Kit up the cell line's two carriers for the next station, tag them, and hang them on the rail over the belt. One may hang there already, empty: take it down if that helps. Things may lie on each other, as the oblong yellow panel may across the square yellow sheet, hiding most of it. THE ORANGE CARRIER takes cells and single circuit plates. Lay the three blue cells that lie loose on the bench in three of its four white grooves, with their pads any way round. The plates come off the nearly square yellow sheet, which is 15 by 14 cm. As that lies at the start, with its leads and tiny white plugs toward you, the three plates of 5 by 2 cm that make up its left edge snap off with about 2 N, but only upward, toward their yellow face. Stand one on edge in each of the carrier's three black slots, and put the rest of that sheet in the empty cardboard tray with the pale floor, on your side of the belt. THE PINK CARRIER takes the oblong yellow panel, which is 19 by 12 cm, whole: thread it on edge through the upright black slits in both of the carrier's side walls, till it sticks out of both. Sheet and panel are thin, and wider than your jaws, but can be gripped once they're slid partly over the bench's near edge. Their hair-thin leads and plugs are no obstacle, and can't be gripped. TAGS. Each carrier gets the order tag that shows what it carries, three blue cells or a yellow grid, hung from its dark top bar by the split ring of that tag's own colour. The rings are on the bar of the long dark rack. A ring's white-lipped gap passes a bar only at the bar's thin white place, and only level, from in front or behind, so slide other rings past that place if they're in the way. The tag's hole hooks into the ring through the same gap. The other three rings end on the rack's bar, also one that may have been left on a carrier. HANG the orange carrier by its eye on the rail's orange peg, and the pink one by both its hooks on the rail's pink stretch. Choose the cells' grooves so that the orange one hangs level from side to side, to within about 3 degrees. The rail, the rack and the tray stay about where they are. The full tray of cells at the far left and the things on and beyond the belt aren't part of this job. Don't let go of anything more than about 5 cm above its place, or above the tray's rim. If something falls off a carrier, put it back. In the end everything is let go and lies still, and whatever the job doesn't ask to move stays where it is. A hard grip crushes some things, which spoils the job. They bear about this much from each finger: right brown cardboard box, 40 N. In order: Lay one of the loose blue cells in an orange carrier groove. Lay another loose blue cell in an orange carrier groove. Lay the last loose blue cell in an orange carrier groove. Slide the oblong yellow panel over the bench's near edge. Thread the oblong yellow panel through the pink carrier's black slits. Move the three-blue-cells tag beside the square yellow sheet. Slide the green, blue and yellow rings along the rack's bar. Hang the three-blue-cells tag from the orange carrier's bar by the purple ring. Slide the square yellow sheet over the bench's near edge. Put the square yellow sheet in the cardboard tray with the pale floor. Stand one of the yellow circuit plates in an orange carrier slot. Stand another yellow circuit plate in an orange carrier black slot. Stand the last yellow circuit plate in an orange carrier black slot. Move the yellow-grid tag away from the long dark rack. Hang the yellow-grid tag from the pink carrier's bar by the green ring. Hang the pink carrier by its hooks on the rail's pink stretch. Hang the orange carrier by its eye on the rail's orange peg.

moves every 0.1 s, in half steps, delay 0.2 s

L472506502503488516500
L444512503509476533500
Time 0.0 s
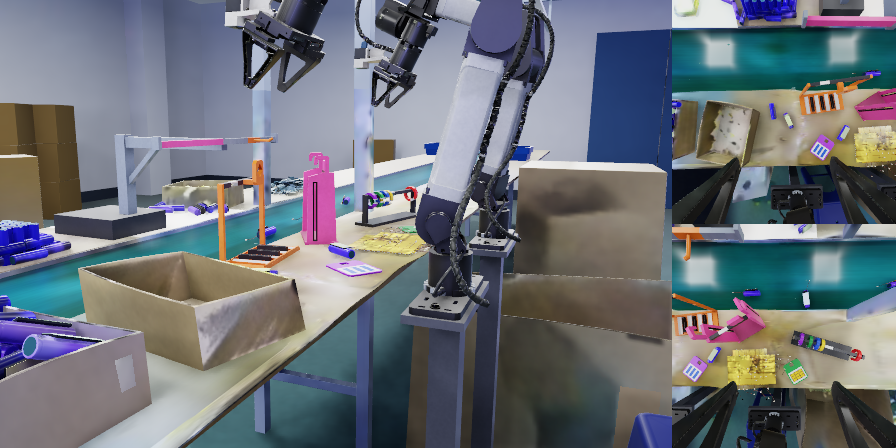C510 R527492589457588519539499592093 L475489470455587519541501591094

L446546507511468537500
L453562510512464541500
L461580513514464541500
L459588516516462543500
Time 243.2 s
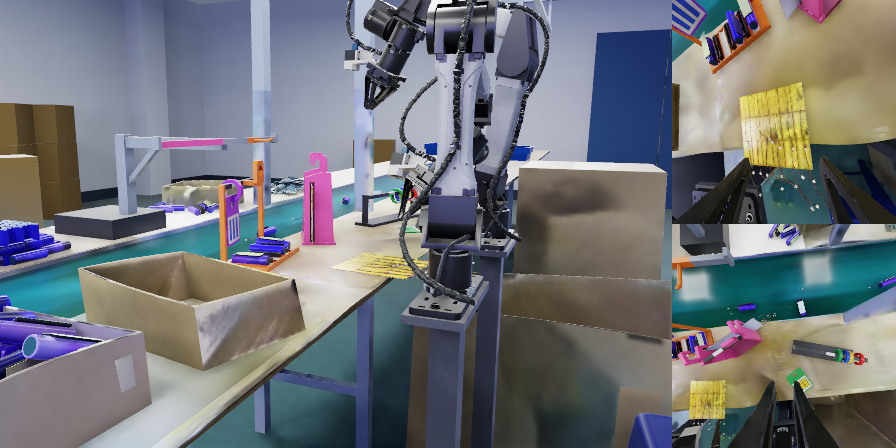C510 R520493591457586526549499587020 L539549511438578500557545569073

L524504458456552566500
L525506462456554566495
L527508466458554566495
L528522479465558561490
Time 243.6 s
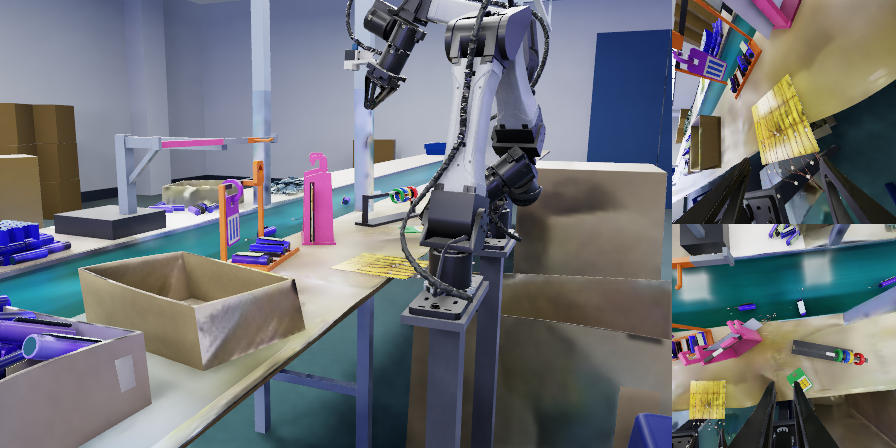C510 R520493591457586526549499587020 L547552507419557510556573539071

L527534492471560557490
L495550494469552557490
L465564491467542557493
L447560489468526549490
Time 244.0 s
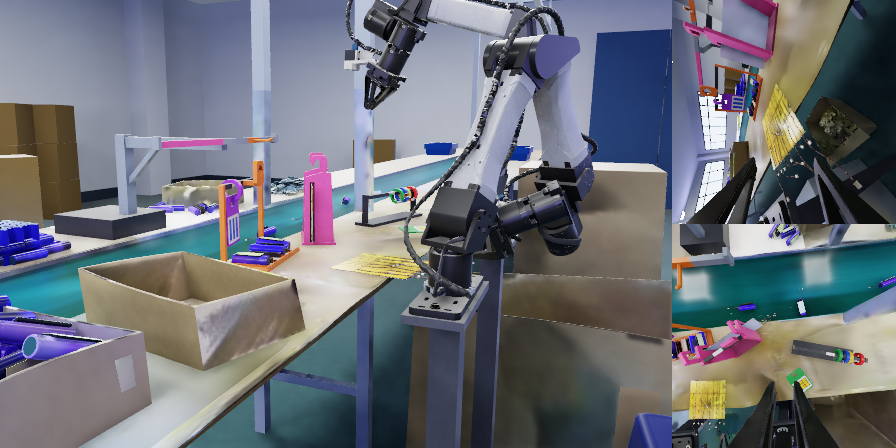C510 R520493591457586526549499587020 L555558504412536532541591510058

L447548489473516538490
L465528493484508521490
L475514494489502513490
L481506492491500509490
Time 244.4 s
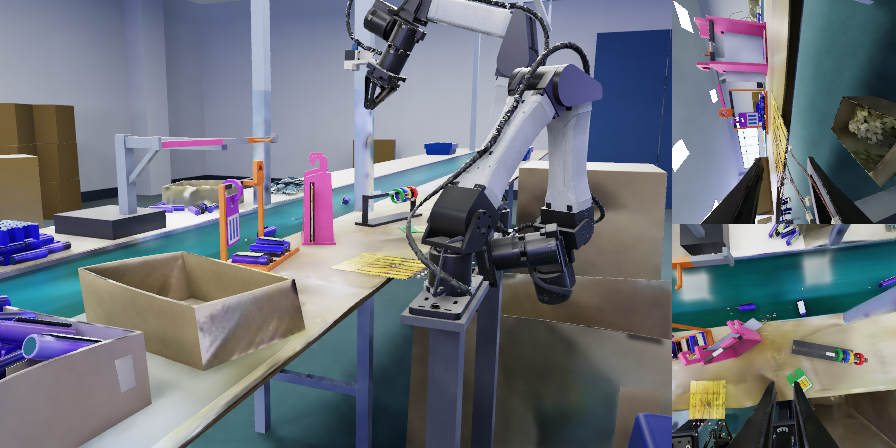C510 R520493591457586526549499587020 L548567503411522540521598495044

L481502490491498511490
L481502488491498511493
L481502486491496511500
L481500488491496509500
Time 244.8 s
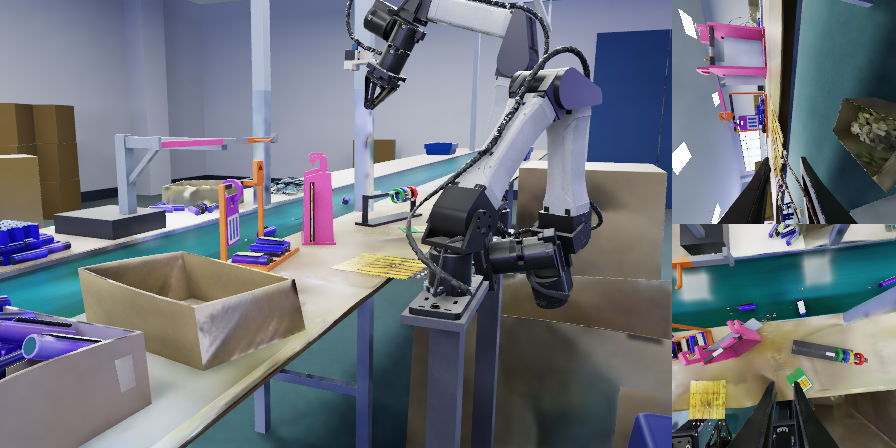C510 R520493591457586526549499587020 L549567504411521541521598495031

L487498491493496507500
L493498493494498503500
L497498494
L498498496
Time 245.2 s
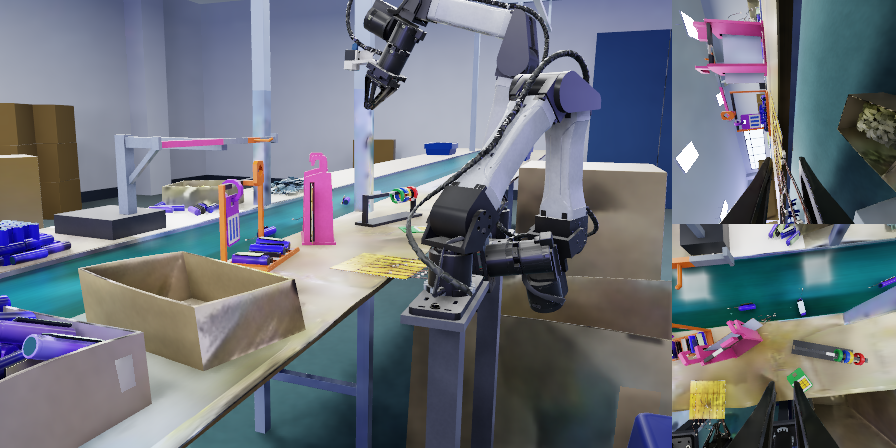C510 R520493591457586526549499587020 L546567503410520539518598492030

hold
hold
hold
L493494507509502507500
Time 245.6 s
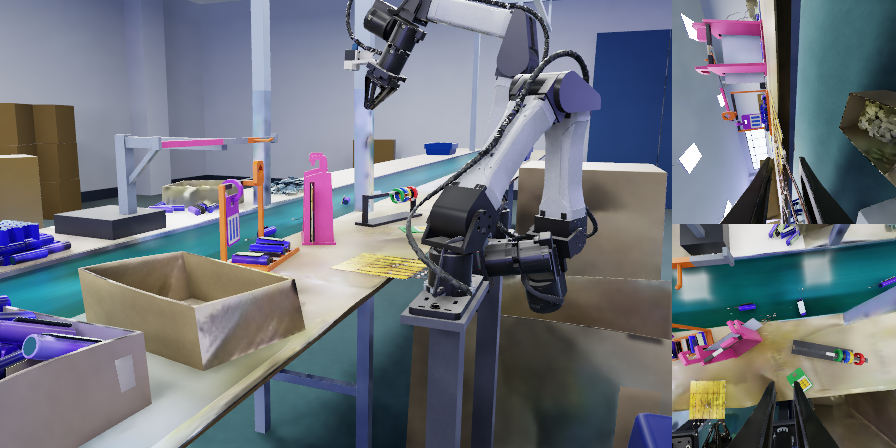C510 R520493591457586526549499587020 L546567502410519539517598491030

L483488514515504513500
L475488518516504519500
L472488521516504521500
L476490522514504519500
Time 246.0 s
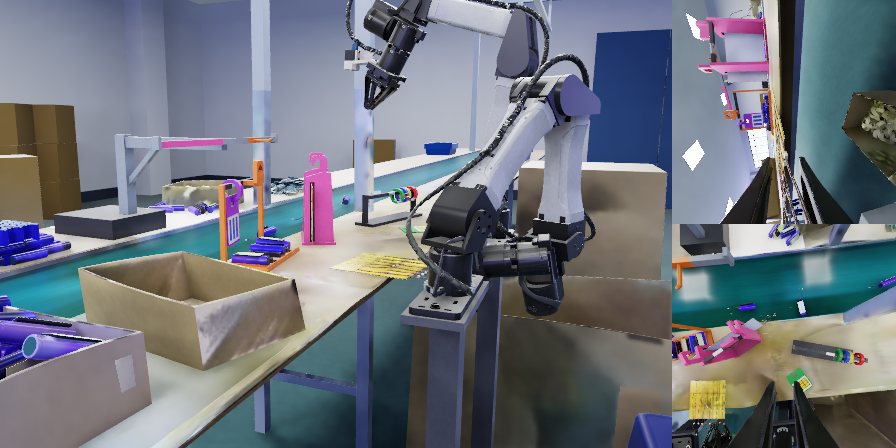C510 R520493591457586526549499587020 L543567502409514539512599493030

L478492522512504517500
L481496518509504513500
L483500514505502512500
L491500509505504508500
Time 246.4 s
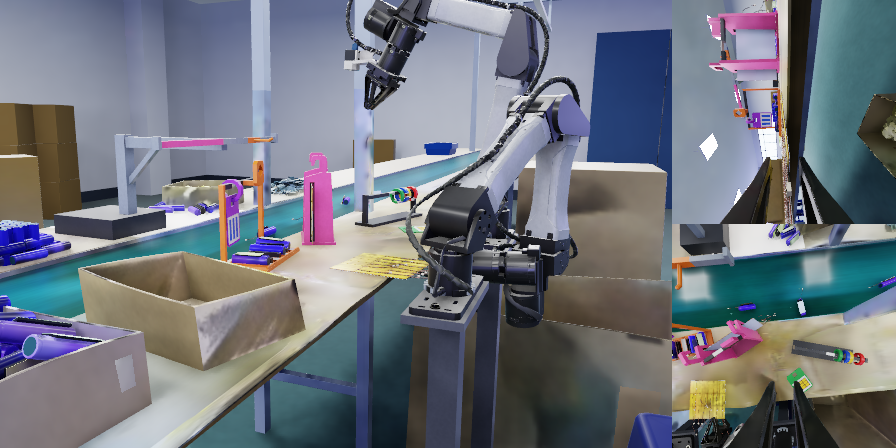C510 R520493591457586526549499587020 L539567504408503538502600497030

L497500506504504504500
L501498506
L501498506
L501500506
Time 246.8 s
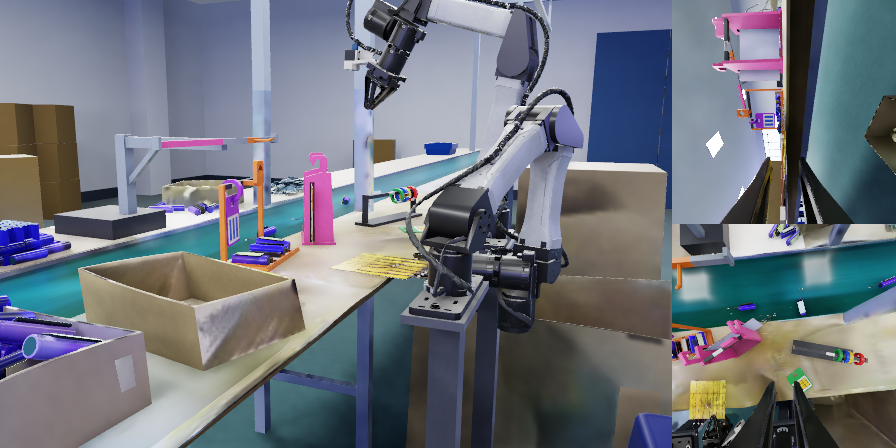C510 R520493591457586526549499587020 L538567505408500539500600498030

L500500504
hold
hold
L500500500500500502470
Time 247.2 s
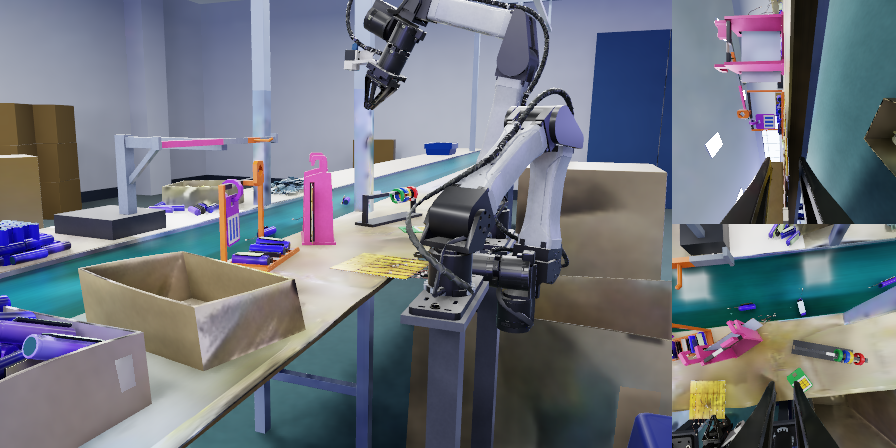C510 R520493591457586526549499587020 L538567506408500540500600499030

L500500500500500500470
L500500500498500500489
hold
hold
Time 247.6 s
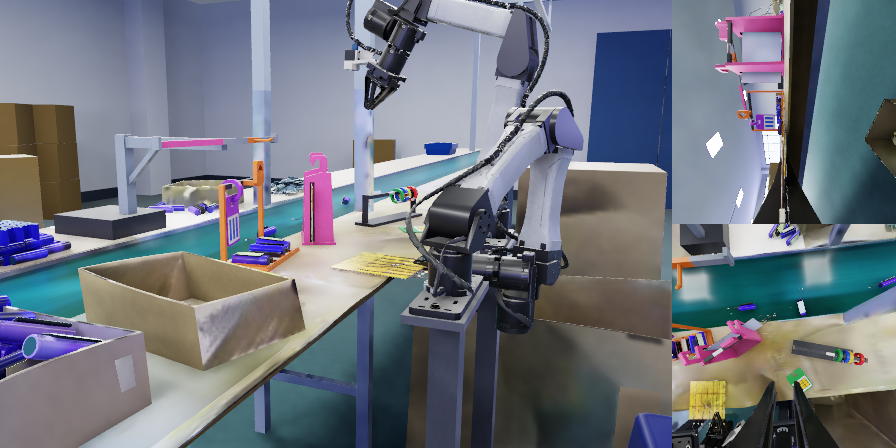C510 R520493591457586526549499587020 L538567506408500540499600500001

hold
hold
hold
hold
hold
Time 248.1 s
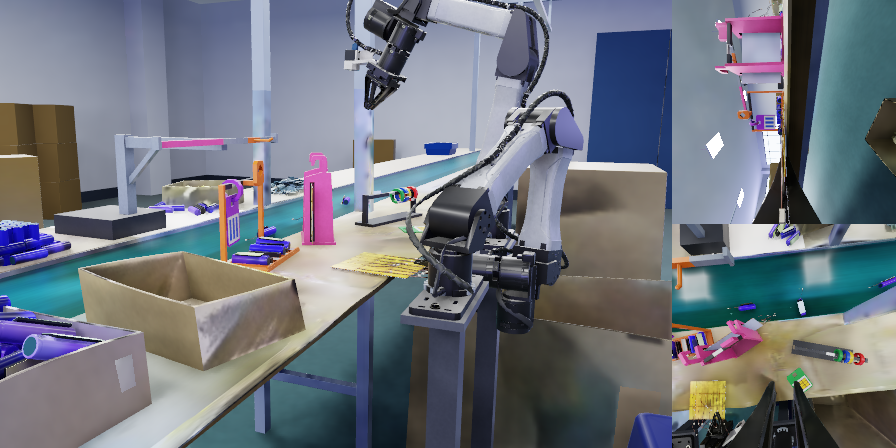C510 R520493591457586526549499587020 L538567506408500540499600498001

hold
hold
hold
hold
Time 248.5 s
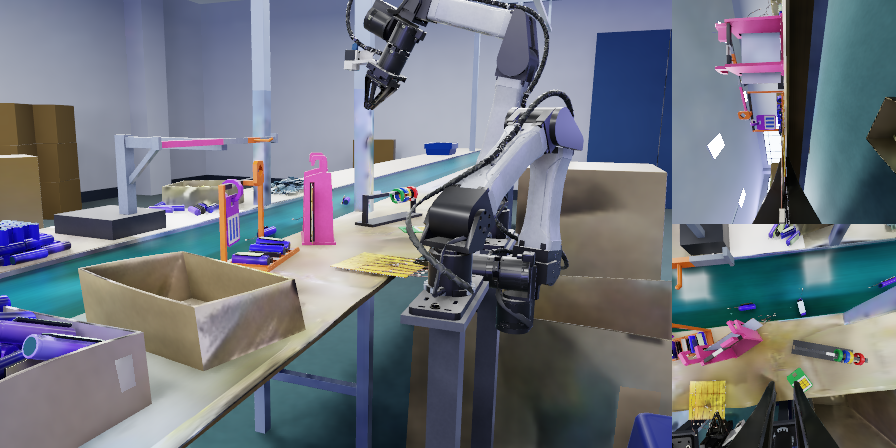C510 R520493591457586526549499587020 L538567506408500540499600498001

hold
hold
hold
hold
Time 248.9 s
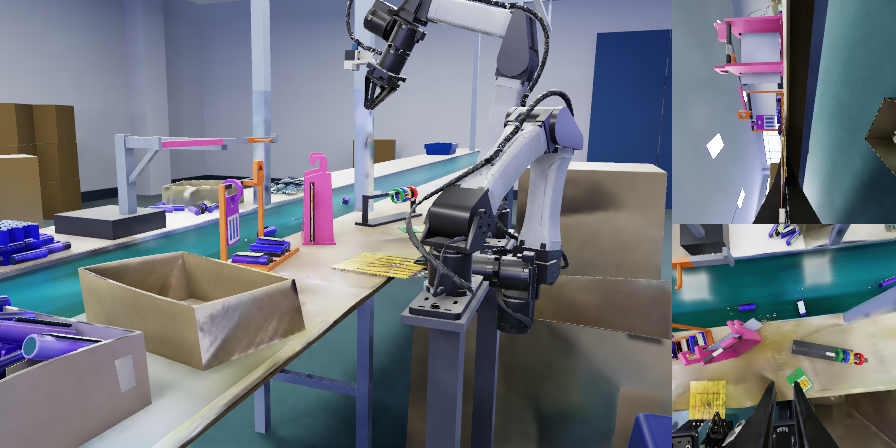C510 R520493591457586526549499587020 L538567506408500540499600499001

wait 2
L500486502
L500472504498502502499
L497460508498504504499
L495452514495506506499
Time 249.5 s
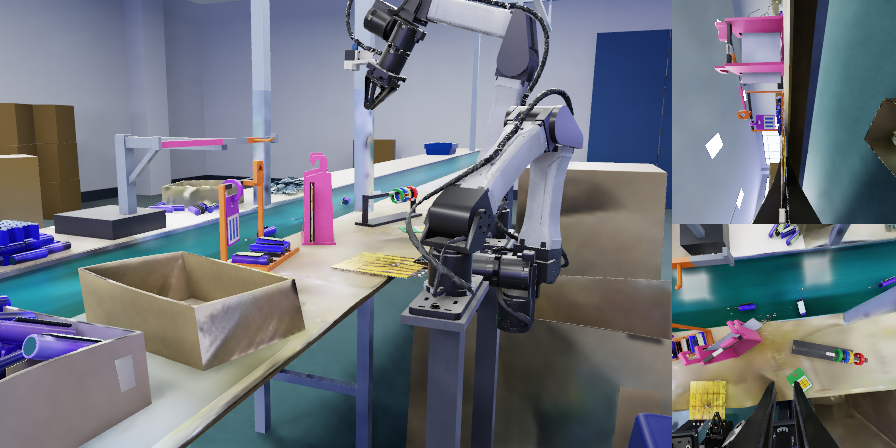C510 R520493591457586526549499587020 L538566506408501540500600500001

L497462512495506506499
L501476510495506506499
L505488508495506506499
L503492506495504506499
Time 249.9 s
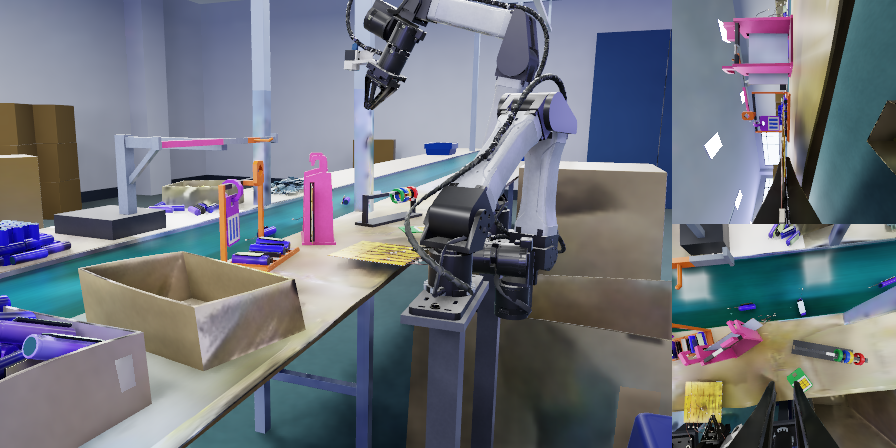C510 R520493591457586526549499587020 L537561507409500541500600500001

L502494504496502504499
L502494502496502504499
L502496502
hold
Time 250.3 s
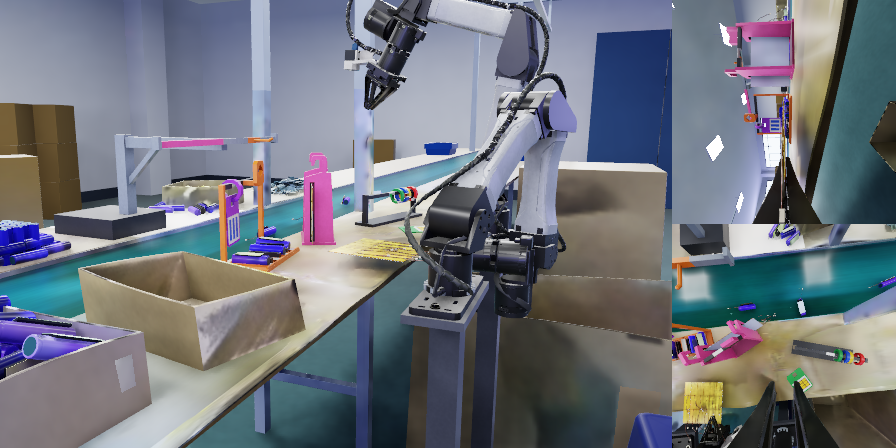C510 R520493591457586526549499587020 L537560508409500542499600499001

hold
hold
L482480498506494495499
L466456497513486489499
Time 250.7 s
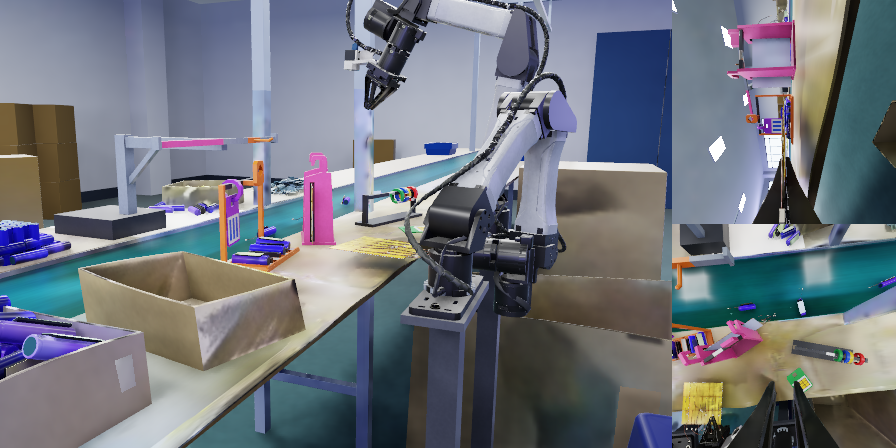C510 R520493591457586526549499587020 L537559508409499542498600498001

L464442503530478475499
L475438512543476466499
L487444515551478461499
L489448513553476461499
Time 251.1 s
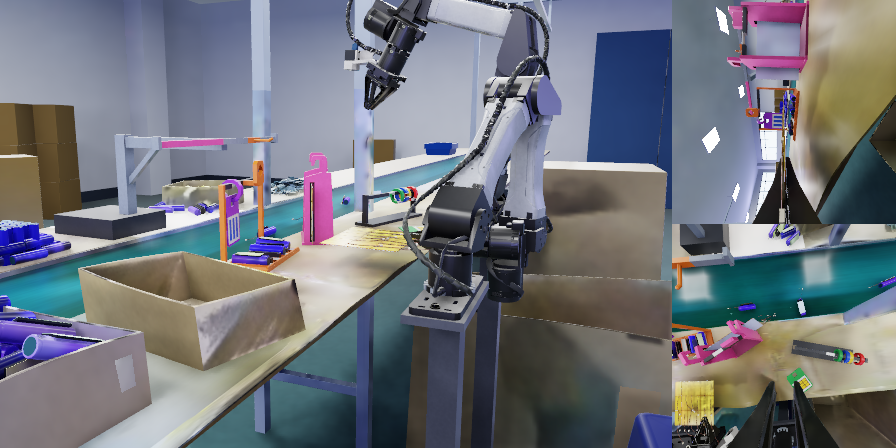C510 R520493591457586526549499587020 L532552508406503534507599510001

L487448507555474461499
L484450505555472461499
L482448502557474461499
L480446500557474459499
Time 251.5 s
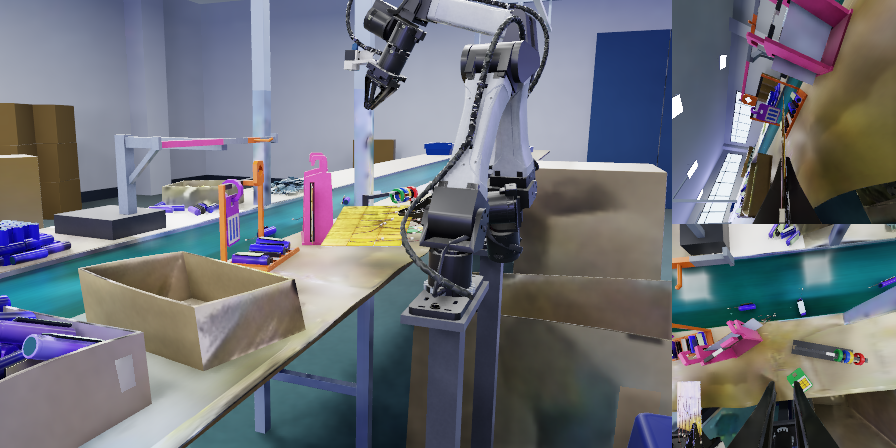C510 R520493591457586526549499587020 L530542510404514525523589539001

L480444498559474459499
L480444500563476458499
L480446498563476460499
L480446496565478462499
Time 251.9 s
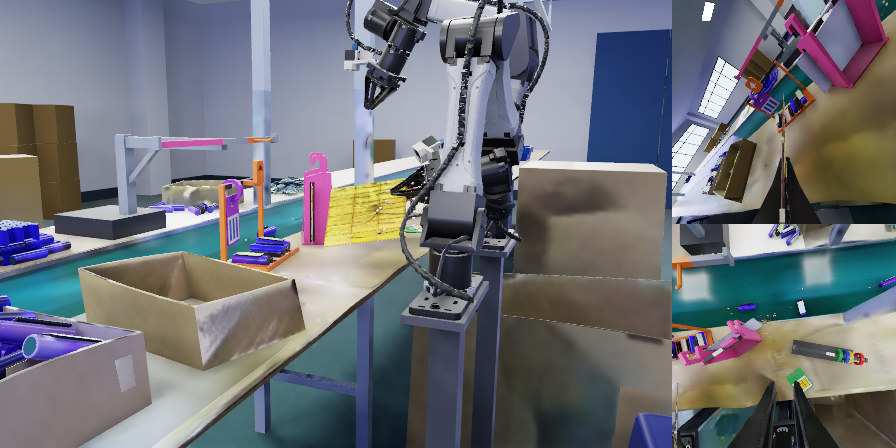C510 R520493591457586526549499587020 L526532509405527517531569565001

L479444494567478462499
L479442494569478462499
L479438490571478464499
L479436486573478465499
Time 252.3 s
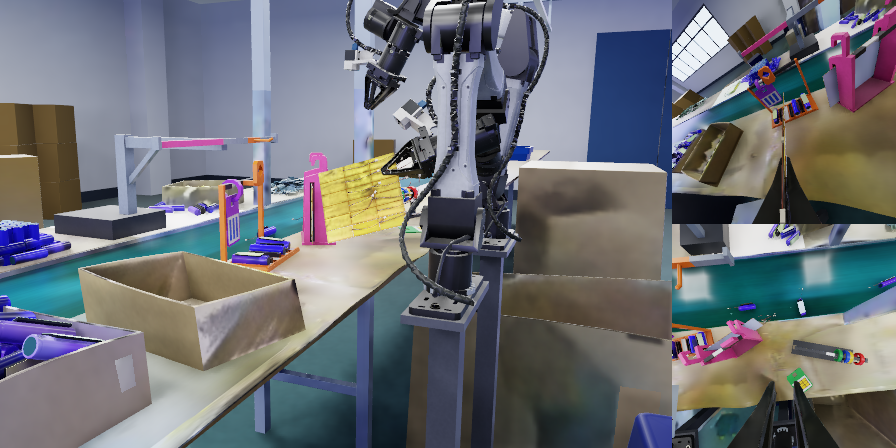C510 R520493591457586526549499587020 L521522505409539515532540586001

L480442480575478465499
L482448474575478465499
L484458475575478465499
L484466479575476463499
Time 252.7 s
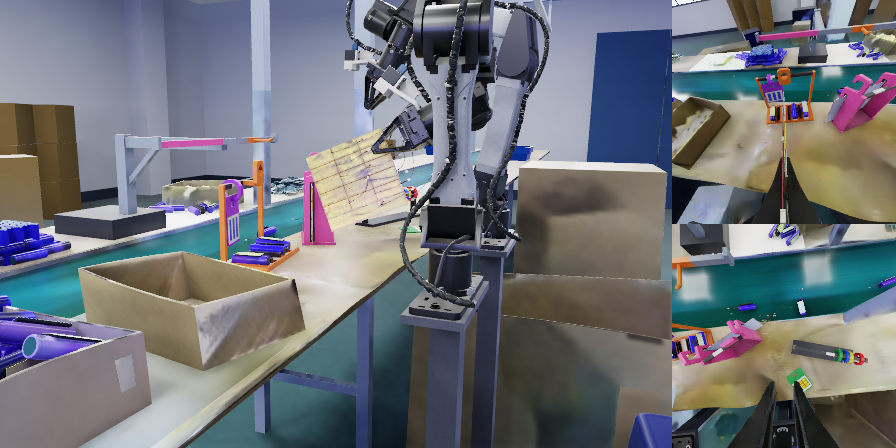C510 R520493591457586526549499587020 L516512499415548519523504597001

L485478485573472462499
L487486489571472462499
L488498495567470460499
L488508499565470458499
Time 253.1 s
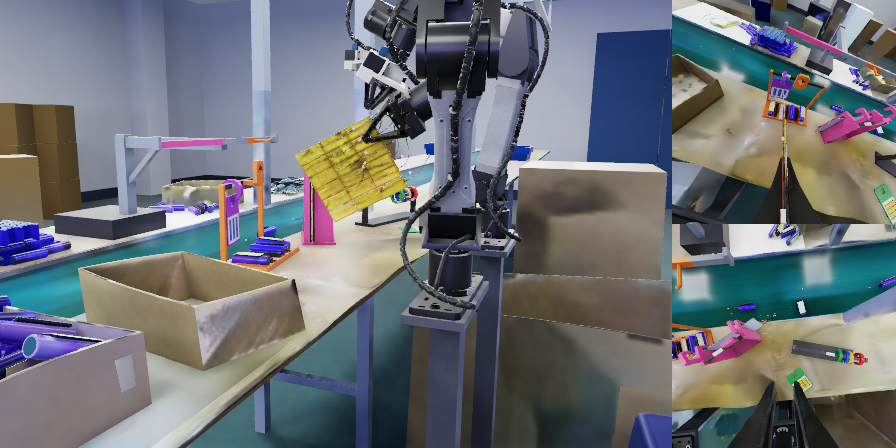C510 R520493591457586526549499587020 L512508490420556522505470595001

R500498502498508502500 L486522503562468456499
R500498504496514504500 L489528509560468457499
R488502479491520509500 L485532515561468459499
R478506454485522511500 L482532520561466463499
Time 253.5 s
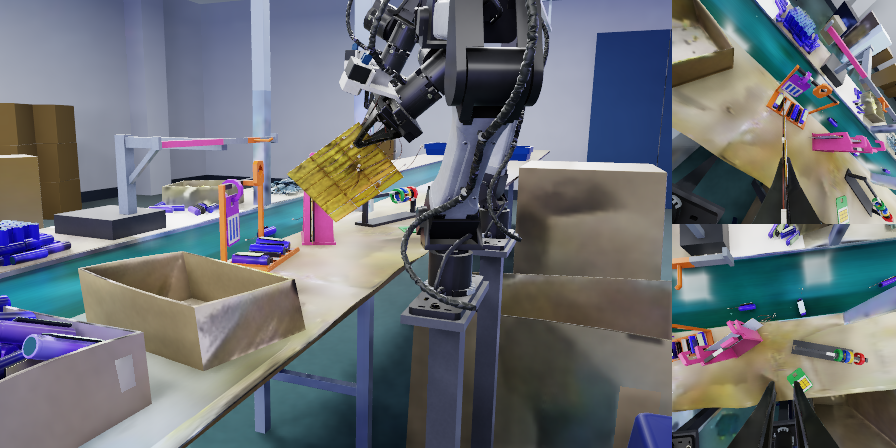C510 R520493591457586526551500586020 L508512482428567520476450583001

R462514409479520514500 L474532524561464467499
R454514384475518518500 L468528529564464470499
R450516366474518520500 L461522534568466478499
R448514364472518523500 L457514536571468486499
